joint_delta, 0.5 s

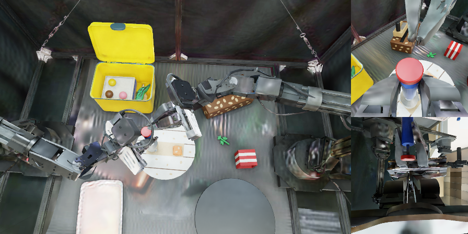R joints -15 -3 11 66 39 -78, 7 48 320, -38 84 -38, -91 -41 0, 0. L joints -22 -8 29 -115 -58 85, 10 56 235, 56 -64 -53, -76 -65 0, 22. Camera -189 -24 871, 37 2 -93, 6 -100 0

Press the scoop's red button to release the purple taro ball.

R511523510538474452501 L499500501501499499485
